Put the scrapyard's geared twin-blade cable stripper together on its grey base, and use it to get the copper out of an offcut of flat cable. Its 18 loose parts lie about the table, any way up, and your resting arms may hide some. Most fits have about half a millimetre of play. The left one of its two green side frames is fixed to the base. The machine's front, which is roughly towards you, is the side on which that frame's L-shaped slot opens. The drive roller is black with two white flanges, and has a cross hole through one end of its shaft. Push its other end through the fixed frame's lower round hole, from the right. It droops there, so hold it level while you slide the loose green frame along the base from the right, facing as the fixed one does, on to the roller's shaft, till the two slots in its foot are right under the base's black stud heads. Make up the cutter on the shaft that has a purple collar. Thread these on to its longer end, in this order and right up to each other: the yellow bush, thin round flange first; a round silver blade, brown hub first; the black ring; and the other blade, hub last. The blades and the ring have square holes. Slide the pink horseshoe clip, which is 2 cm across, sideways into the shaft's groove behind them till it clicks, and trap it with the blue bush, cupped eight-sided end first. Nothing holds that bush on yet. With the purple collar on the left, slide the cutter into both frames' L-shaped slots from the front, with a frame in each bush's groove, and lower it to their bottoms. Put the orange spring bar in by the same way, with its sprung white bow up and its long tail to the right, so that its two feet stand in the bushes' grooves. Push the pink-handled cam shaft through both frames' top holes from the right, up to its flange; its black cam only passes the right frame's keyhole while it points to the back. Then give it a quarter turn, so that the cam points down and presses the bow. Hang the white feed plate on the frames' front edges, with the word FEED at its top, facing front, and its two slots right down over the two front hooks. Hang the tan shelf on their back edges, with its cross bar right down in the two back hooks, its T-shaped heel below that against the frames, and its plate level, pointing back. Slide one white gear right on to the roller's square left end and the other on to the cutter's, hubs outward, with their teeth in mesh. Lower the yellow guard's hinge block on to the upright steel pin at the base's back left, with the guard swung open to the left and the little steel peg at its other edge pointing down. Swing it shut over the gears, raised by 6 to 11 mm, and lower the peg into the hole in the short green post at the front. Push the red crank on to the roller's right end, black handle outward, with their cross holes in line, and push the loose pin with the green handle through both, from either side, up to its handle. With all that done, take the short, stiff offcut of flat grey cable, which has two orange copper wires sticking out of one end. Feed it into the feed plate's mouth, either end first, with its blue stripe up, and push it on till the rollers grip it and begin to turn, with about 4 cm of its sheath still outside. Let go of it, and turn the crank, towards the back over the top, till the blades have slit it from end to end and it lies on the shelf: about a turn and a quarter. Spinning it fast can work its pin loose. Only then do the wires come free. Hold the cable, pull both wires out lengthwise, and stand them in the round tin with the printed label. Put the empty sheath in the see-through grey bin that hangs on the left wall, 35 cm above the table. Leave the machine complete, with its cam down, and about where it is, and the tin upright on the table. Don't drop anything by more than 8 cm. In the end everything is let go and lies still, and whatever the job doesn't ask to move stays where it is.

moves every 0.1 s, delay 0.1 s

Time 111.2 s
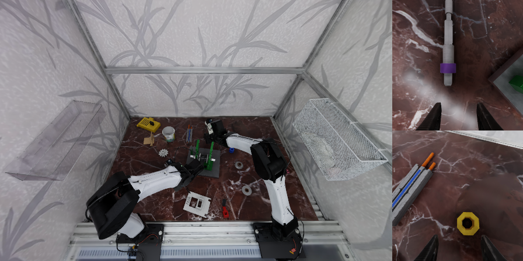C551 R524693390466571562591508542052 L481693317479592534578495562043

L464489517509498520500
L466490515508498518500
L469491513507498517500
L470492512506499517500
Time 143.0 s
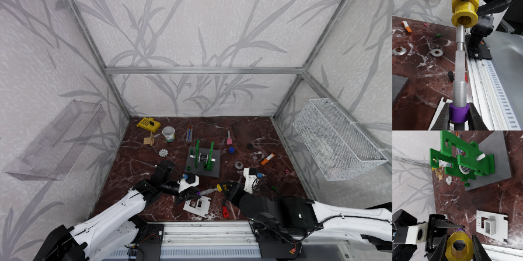C551 R532645292447554565558579481029 L509664288592537489496480402022

R502499501
hold
hold
hold
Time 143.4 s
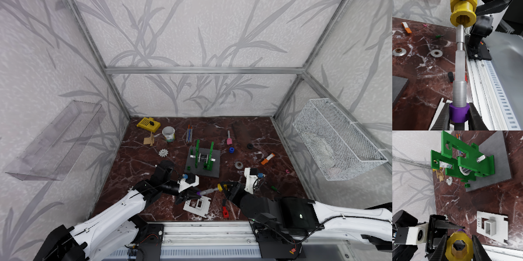C551 R533644292447554566558579482029 L509664288592537489496480402022

hold
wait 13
R507498501499499501490
R513497502499498503490
R516496502498498503490
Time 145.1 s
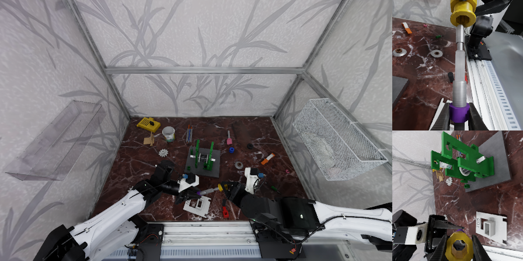C551 R534643292446553566557580483029 L509664288592537489496480402022

R512500502498498502490
R502505500498498500490
R495509498498497499490
R491511498497498499490
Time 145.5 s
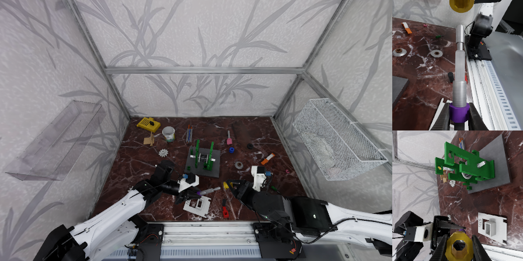C551 R538642293445551566555581483029 L509664288592537489496480402022

R489509498
R490505498
R490504498498499502490
R489504498498499503490
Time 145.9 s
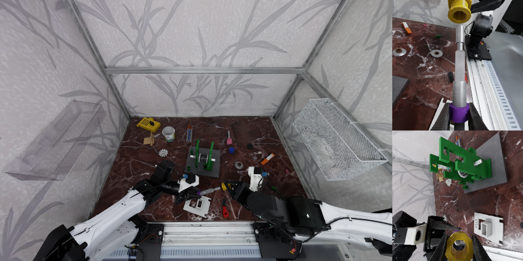C551 R536645293447554565559579483029 L509664288592537489496480402022

R490503498498499503490
R492502498498499503490
R494500499498500504490
R495500499498500503490
